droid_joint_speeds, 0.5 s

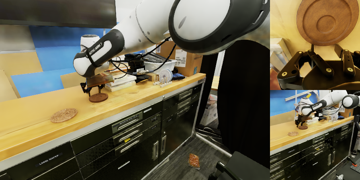R joints 13 48 5 -65 -13 134 19, 824 220 355, 36 3 -93, -5 100 1, 60. Camera 158 338 626, 78 -50 -38, -55 -83 -4

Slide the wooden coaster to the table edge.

[0.02, -0.44, -0.01, -0.73, -0.05, 0.29, 0.12, 0.32]
